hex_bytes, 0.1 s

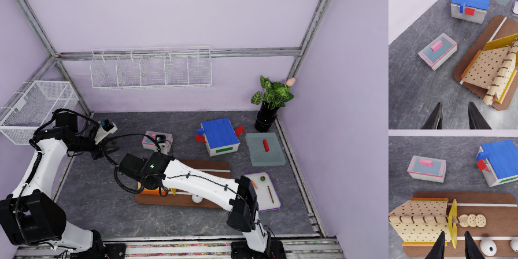R -109 656 383, 8 70 71, 100 -7 -5, 24. L -326 660 462, 61 68 41, 54 2 -84, 31. Camera 881, -1 77 64, 100 1 0

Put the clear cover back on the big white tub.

84D8947D57F37D17F9B84800800800800800800A62
